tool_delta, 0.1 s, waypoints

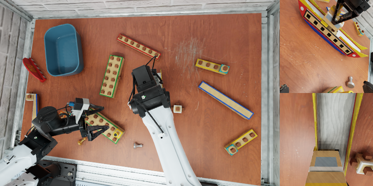R -39 605 20, -2 100 1, 100 2 8, 31. L -244 585 -37, 88 43 20, 44 -56 -71, 93. Camera 696, -16 98 10, 99 17 0

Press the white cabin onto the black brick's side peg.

R497501491500498502469 L500500499502500500500
